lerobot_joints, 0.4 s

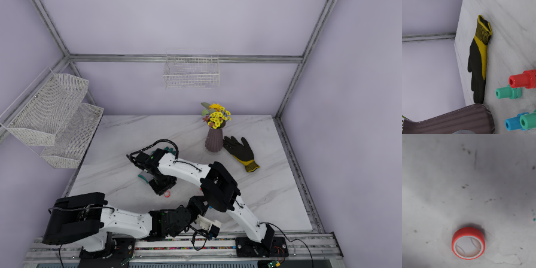R joints 61 133 117 -74 0 21, 216 96 61, -1 1 -100, 64 -77 -1, 39. L joints -82 93 34 40 -31 81, 144 -96 134, 63 -73 -27, -17 21 -96, 17. Camera -128 -52 866, 64 -1 -77, -1 -100 1
{"right_j1.pos": 61.2, "right_j2.pos": 132.8, "right_j3.pos": 117.0, "right_j4.pos": -73.8, "right_j5.pos": -0.4, "right_j6.pos": 20.9, "right_grip.pos": 40, "left_j1.pos": -81.7, "left_j2.pos": 93.4, "left_j3.pos": 33.9, "left_j4.pos": 40.2, "left_j5.pos": -31.0, "left_j6.pos": 80.5, "left_grip.pos": 17}

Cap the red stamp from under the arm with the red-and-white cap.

{"right_j1.pos": 61.2, "right_j2.pos": 134.4, "right_j3.pos": 109.8, "right_j4.pos": -65.5, "right_j5.pos": -0.5, "right_j6.pos": 20.8, "right_grip.pos": 40, "left_j1.pos": -81.7, "left_j2.pos": 93.4, "left_j3.pos": 33.9, "left_j4.pos": 40.2, "left_j5.pos": -31.0, "left_j6.pos": 80.5, "left_grip.pos": 0}
